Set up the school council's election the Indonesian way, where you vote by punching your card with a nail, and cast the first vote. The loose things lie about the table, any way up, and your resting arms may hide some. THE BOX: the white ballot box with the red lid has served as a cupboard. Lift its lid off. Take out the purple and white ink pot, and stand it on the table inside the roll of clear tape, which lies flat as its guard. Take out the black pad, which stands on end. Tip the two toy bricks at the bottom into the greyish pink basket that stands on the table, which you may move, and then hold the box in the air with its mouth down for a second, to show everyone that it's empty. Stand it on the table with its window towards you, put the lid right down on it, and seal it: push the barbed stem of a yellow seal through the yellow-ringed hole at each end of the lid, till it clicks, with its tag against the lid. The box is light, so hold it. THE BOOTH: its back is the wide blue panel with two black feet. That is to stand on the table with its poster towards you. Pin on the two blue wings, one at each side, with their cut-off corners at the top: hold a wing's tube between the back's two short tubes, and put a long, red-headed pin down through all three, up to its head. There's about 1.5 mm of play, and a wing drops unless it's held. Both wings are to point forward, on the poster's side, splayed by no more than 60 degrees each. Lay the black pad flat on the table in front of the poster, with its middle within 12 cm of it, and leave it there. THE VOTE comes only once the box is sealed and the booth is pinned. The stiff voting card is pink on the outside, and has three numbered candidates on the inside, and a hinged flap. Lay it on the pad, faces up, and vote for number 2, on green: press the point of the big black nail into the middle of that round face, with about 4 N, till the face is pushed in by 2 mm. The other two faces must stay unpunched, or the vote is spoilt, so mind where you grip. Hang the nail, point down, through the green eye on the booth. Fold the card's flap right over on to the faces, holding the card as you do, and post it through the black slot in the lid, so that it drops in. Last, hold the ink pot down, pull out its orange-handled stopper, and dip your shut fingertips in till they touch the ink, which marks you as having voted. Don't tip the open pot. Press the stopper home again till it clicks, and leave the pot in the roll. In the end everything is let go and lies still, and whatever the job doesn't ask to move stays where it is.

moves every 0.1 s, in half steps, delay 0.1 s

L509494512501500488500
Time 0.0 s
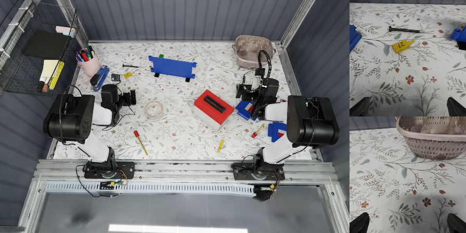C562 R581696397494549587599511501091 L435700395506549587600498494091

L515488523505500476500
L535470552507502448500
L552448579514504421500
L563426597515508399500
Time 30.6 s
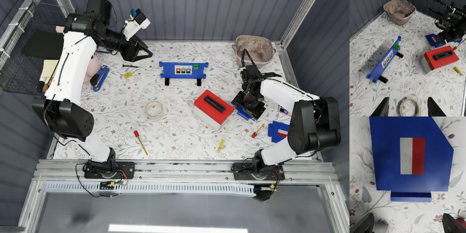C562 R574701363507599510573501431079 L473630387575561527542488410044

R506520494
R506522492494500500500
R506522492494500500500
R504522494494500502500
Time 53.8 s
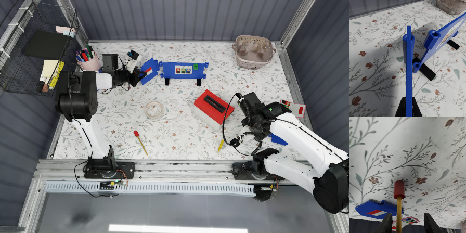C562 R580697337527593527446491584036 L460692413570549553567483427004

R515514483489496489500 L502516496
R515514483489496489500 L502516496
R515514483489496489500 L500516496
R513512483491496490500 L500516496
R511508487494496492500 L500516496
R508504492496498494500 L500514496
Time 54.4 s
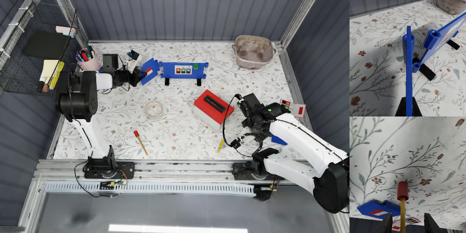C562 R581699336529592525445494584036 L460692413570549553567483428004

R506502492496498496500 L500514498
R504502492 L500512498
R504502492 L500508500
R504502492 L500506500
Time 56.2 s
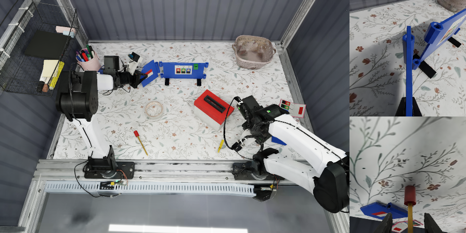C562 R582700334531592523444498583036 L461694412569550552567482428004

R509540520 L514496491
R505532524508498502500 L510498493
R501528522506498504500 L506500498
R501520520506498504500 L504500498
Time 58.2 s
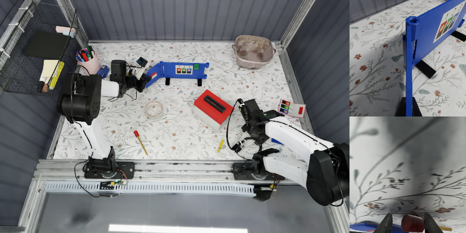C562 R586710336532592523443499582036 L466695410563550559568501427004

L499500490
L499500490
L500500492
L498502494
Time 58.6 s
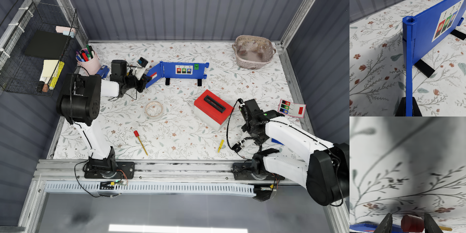C562 R586711336532592523444499583036 L466695409563551559568502426004

hold
hold
hold
R500492500
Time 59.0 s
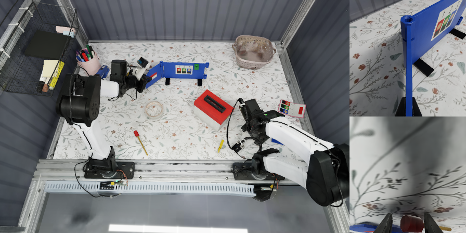C562 R585710337531592523444498582036 L466695409563551559567502426004

R500484500
R500466500
R500450500
R500446504
R500454500
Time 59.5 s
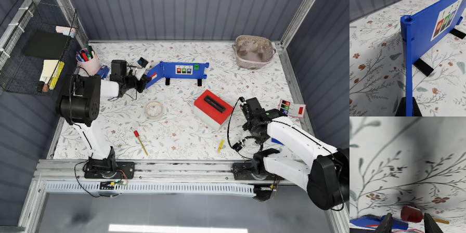C562 R585706337531592524443497582036 L466695409563551558567502426004

R502432498498512502500
R500402502500522506500
R502372502507540512500
R505368490507554518500
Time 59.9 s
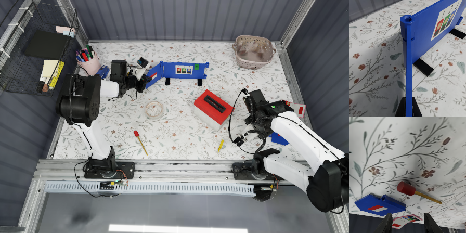C562 R585695339530592526448493585036 L466695409563551559567502426004

R511398473503574522500
R510426467503588528500
R508462468504602532500
R505478476508612536500
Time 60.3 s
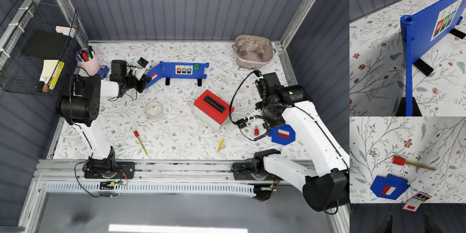C562 R586678339527593523481481596036 L466695409563551559567502426004

R501488486512620537500
R498490496518626537500
R496490502520628537500
R496490506520630537500
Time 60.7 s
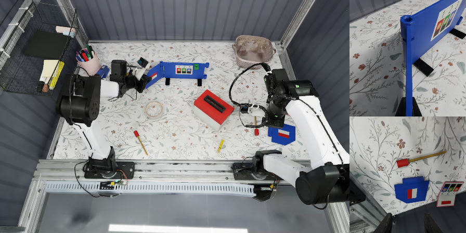C562 R587678337521597513539479590036 L466695409563551559567502426004

R499494510518630537500
R497500512516628535500
R497520516514622533500
R495540522516614531500
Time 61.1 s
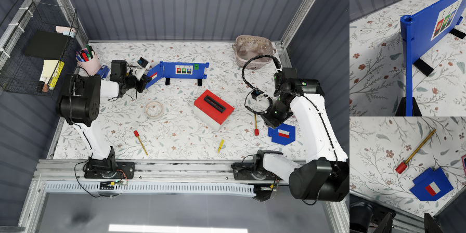C562 R588679337512599509587485547036 L466695409563551559567502426004

R497580520511598525500
R495608520511584521500
R497594522511564515500
R499570528515548511500
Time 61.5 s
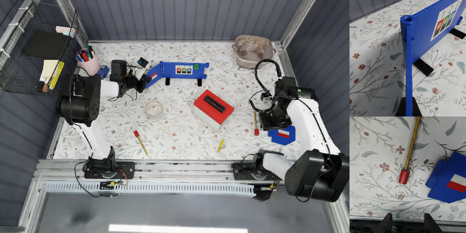C562 R588692336504600505600496503036 L466695409563551559567502426004

R502530534516530505500
R502512532514520503500
R501500526510512501500
R499500516506508502500
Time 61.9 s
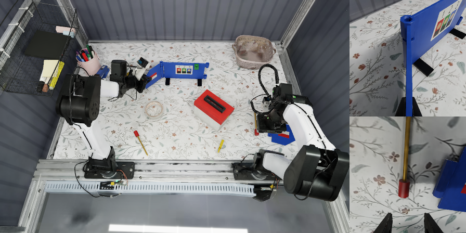C562 R588698338502600508599499489036 L466695409563551559567502426004

R499500510504506502500
R498500508502506502500
R498500508
R500500508
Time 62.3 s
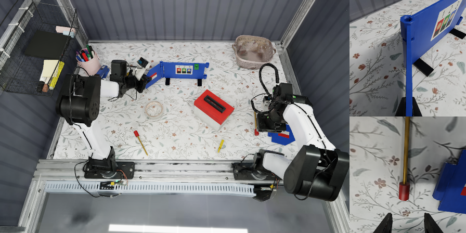C562 R588698339502600509599499488036 L466695409563551559567502426004

R500500508
R500500508
R498500508
R498500508
R500500508
R500498506
R500498506
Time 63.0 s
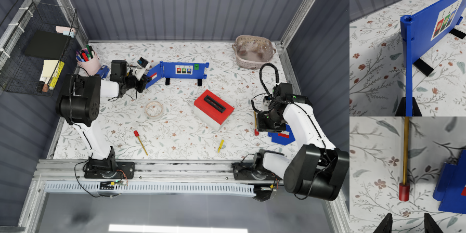C562 R588699339502600509599499486036 L466695409563551559567502426004

R498498506
R500498506
R500498506
R500498506
R498498506
R500498506
R500498506
R500498506
R500498506
R500498506
R498508506
R496518506
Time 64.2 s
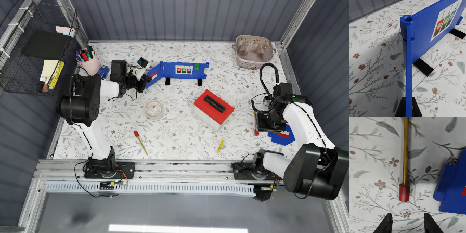C562 R588699340502600510599500486036 L466695409563551559567502426004

R494534504502502500500
R494542500
R494540502500502500500
R494532508
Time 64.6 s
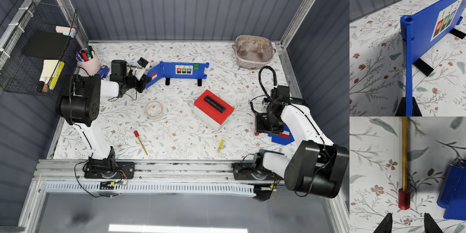C562 R587703339501600509599500484036 L466695409563551559567502426004

R496522508
R496520506
R498520504
R498522502502500498500
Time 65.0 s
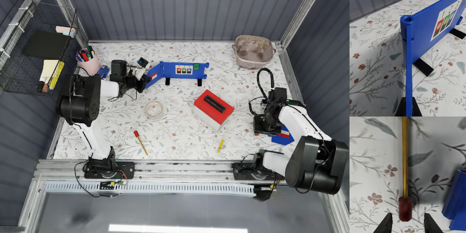C562 R587707341501599510598500483036 L466695409563551559567502426004

R498520500
R498516502
R498516502
R498512500
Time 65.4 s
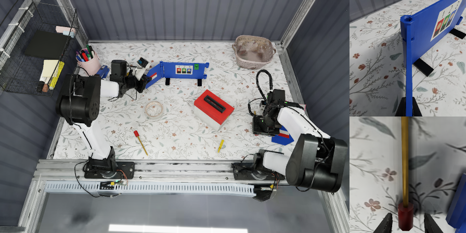C562 R587709341501599511598501482036 L466695409563551559567502426004

R498508498
R500504498
R500504498
R500504496
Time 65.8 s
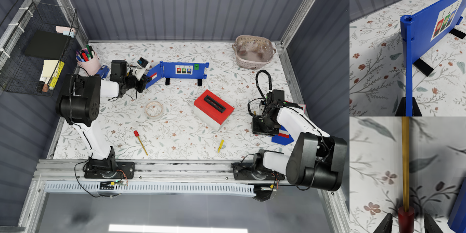C562 R587710341502599511598501482036 L466695409563551559567502426004

R500504496
R500504496
R500504496
R500504496
R500504496
R500504494
R498504496
R500502496
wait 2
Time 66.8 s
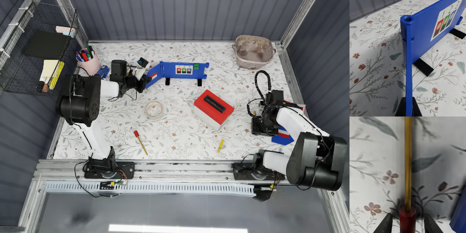C562 R586711341501599511598501483036 L466695409563551559567502426004

hold
R502500498498500500464
R502500498498500500464
R502494498498500500485
R502486498498500500485
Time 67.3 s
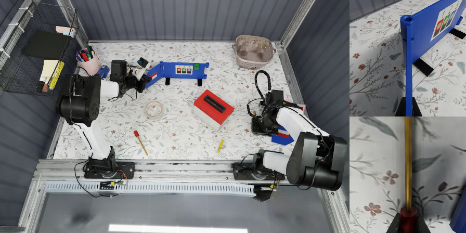C562 R586711341501599511598501483016 L466695409563551559567502426004

R502474500500500498485
R502464502500502498490
R501462520502538498490
R502466538504572498490
R502476546504596498490
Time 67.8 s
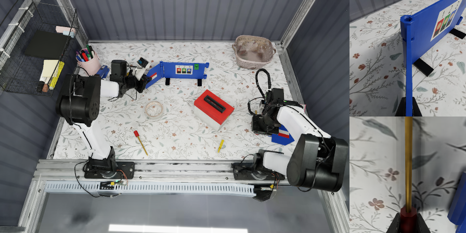C562 R586708342502599510597500476016 L466695409563551559567502426004

R504484546502606500490
R506486546504610498490
R507486550506612496490
R506490548508602496490
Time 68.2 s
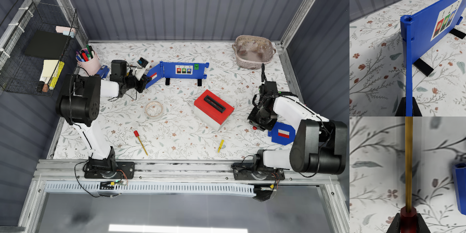C562 R585707348505600506576500435016 L466695409563551559567502426004

R508496544508594496490
R510502532508568496490
R509506526506542494490
R509508522508522494490
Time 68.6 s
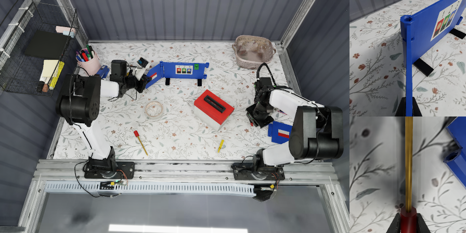C562 R585709352507600503544499410016 L466695409563551559567502426004

R509512518506512494490
R511510513506508494490
R508512506502504494490
R508508500
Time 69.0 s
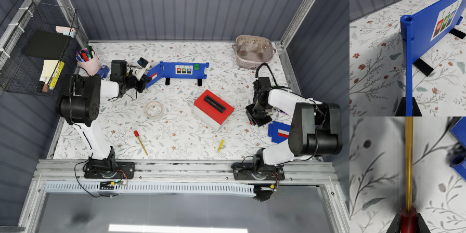C562 R586710355508599505537502407016 L466695409563551559567502426004

R506508498
R504506494
R504506494
R504506494
R504506494
R504506494
R504506494
R504506494498500498520
R504506494498500498520
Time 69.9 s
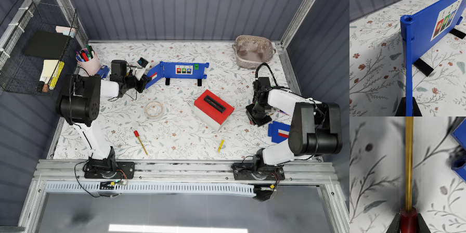C562 R586711355509599506537502407017 L466695409563551559567502426004

R502494494496500498517
R503482488494502498500
R501462486494502498500
R499442488
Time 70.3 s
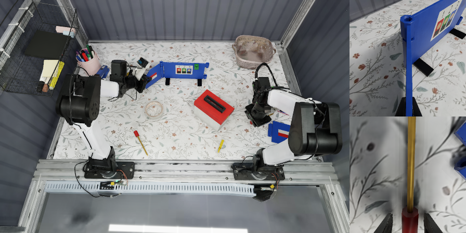C562 R586711355509599506537502407035 L466695409563551559567502426004

R498436500
R498438504
R507410480500480496500
R514376459496462492500
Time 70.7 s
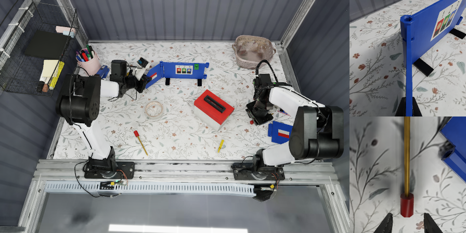C562 R585705354509600504537500407035 L466695409563551559567502426004

R517354441495442490500
R518360421489430489500
R515396411479414485500
R514420417473400481500
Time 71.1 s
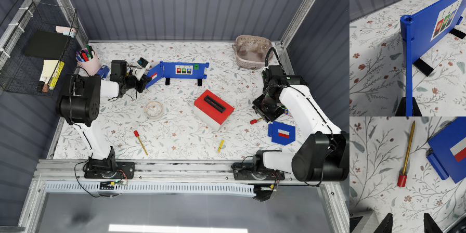C562 R586685348511599510559501419035 L466695409563551559567502426004

R509446439473386479500
R506460460475376479500
R503470476477368479500
R503474488477364479500
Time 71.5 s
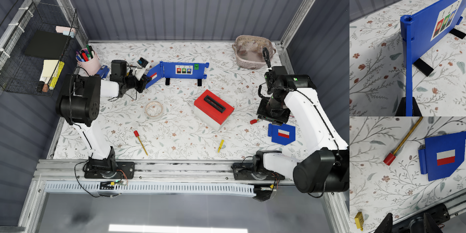C562 R586680340517599504591486460035 L466695409563551559567502426004

R504476494477362479500
R502478496477360479500
R502480496475360479500
R502480496473360477500
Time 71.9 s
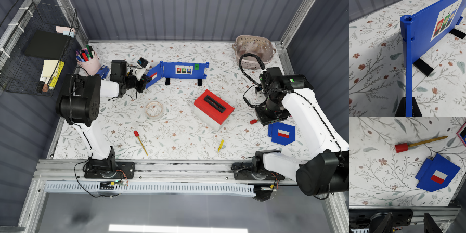C562 R586679338523597505594476526035 L466695409563551559567502426004

R502484494471362477500
R502486494469362476500
R500498502465364474500
R499510510463364474500
